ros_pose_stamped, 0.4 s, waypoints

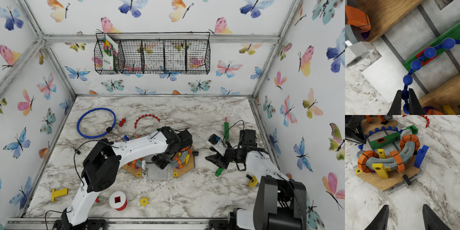R 283 -229 107, 39 67 -63, 87 -50 0, 51. L 265 -7 69, 16 21 -96, 79 -61 0, 12. Camera -122 -60 883, 63 0 -78, 0 -100 0
right_pose: {position: {x: 0.2828, y: -0.2289, z: 0.1073}, orientation: {x: -0.782, y: -0.453, z: -0.372, w: 0.213}}
right_gripper: {position: 0.0507}
left_pose: {position: {x: 0.2647, y: -0.0071, z: 0.0694}, orientation: {x: -0.889, y: -0.438, z: -0.120, w: 0.060}}
left_gripper: {position: 0.0117}

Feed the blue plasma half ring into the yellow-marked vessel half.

right_pose: {position: {x: 0.2828, y: -0.2286, z: 0.1075}, orientation: {x: -0.780, y: -0.453, z: -0.375, w: 0.213}}
right_gripper: {position: 0.0514}
left_pose: {position: {x: 0.2707, y: -0.0030, z: 0.0694}, orientation: {x: -0.925, y: -0.357, z: -0.121, w: 0.051}}
left_gripper: {position: 0.0000}
